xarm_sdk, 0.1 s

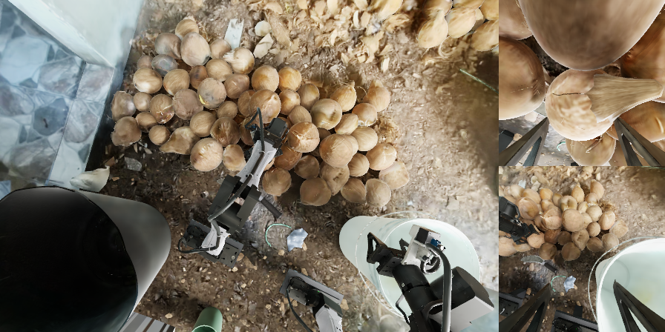R 294 -203 428, 55 19 -82, 22 -97 -8, 85. L 402 190 109, -2 0 -100, 76 -65 -2, 88. Camera 257 184 1045, 9 4 -100, 44 -90 0
right.set_servo_cartesian([293.8, -202.9, 427.7, -174.5, -35.0, 9.4])
right.set_gripper_position(786)
left.set_servo_cartesian([401.8, 189.7, 109.5, -179.0, 1.0, 49.2])
left.set_gripper_position(812)

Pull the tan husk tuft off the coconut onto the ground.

right.set_servo_cartesian([298.8, -145.5, 415.7, -168.0, -42.7, 19.8])
right.set_gripper_position(728)
left.set_servo_cartesian([401.9, 189.5, 139.2, -179.4, 0.7, 46.4])
left.set_gripper_position(611)
